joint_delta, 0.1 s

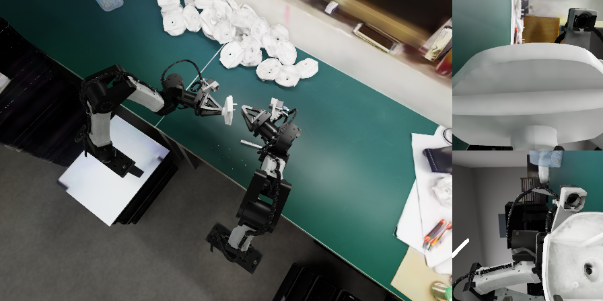R joints 10 111 55 55 -70 90, 401 -78 201, 17 98 0, -1 0 -100, 24. L joints -21 119 48 67 55 -90, 375 16 137, 23 -97 -3, 6 -2 100, 25. Camera 52 -244 970, 24 17 -96, 57 -82 -1

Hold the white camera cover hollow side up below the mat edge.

R500504501501498498499 L499498510509504501475
